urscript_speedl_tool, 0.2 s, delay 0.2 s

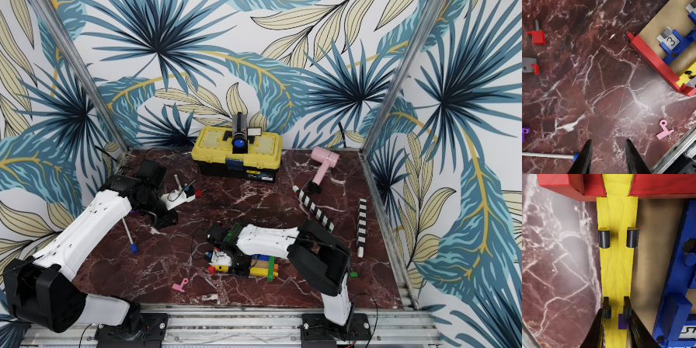R -51 871 278, 0 100 0, 12 0 99, 19. L -268 722 385, 19 96 18, 60 3 -80, 29. Camera 898, 1 79 62, 100 -2 0

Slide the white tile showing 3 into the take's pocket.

speedl(in_tool([0.001, 0.027, 0.001, 0.01, 0.00, -0.16]), a=5) # right
rq_move(235) # right
speedl(in_tool([0.000, 0.000, 0.000, 0.00, 0.00, 0.00]), a=5) # left
rq_move(172) # left
